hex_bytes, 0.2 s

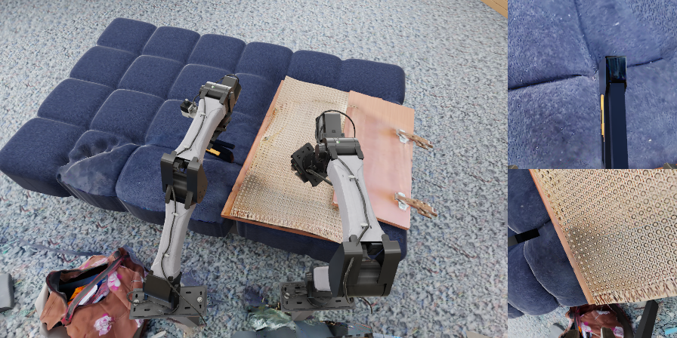R 133 743 466, -31 88 36, 60 47 -64, 15. L -142 809 644, -34 91 23, 47 -5 88, 91. Camera 963, 1 85 53, 100 -1 0

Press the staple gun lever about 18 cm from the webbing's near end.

800800800800800800D5A8047F87F3800800800011
